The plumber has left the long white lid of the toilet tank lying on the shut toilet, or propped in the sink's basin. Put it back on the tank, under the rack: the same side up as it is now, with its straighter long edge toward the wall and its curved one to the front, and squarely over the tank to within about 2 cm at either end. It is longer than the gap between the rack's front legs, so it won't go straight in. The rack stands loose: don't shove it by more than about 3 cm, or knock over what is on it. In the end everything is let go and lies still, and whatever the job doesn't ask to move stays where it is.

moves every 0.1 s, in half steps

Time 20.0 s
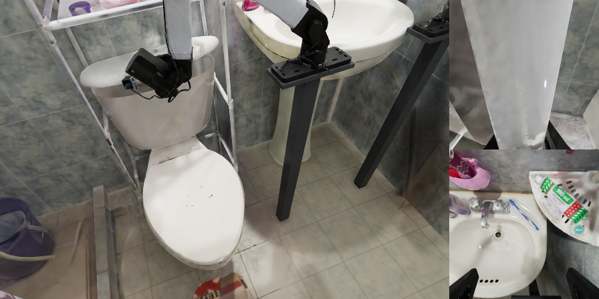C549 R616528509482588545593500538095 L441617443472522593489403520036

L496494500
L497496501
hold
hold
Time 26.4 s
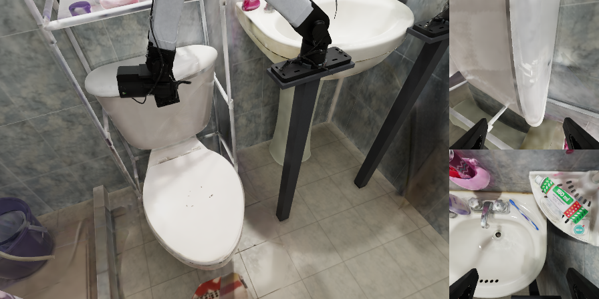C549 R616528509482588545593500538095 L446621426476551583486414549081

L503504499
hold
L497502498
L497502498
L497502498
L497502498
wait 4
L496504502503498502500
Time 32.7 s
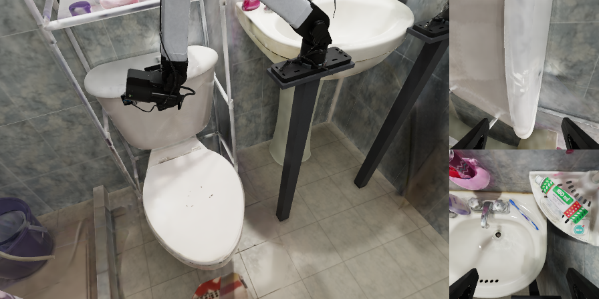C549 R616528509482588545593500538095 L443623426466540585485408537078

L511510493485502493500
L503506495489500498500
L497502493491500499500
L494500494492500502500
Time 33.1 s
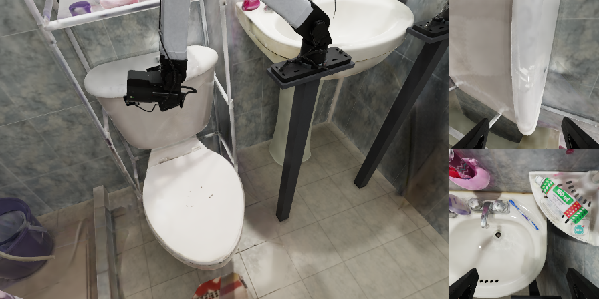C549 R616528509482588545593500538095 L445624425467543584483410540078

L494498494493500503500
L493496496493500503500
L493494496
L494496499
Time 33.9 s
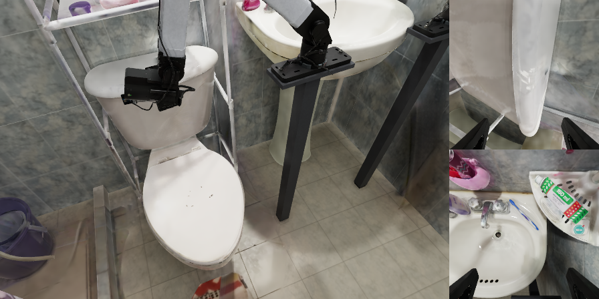C549 R616528509482588545593500538095 L444623425467546582484411543078

hold
hold
hold
hold
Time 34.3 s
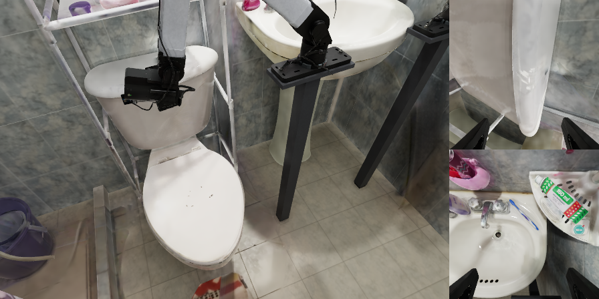C549 R616528509482588545593500538095 L444623425467546582484411543078

hold
hold
hold
hold
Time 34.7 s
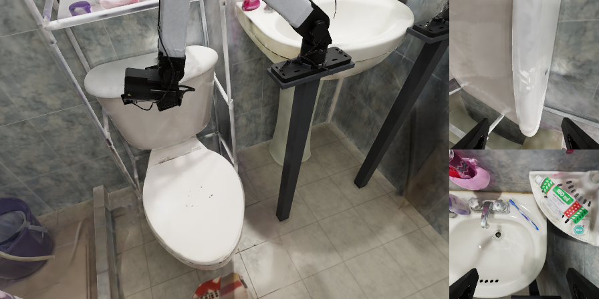C549 R616528509482588545593500538095 L444623425467546582484411543078

done
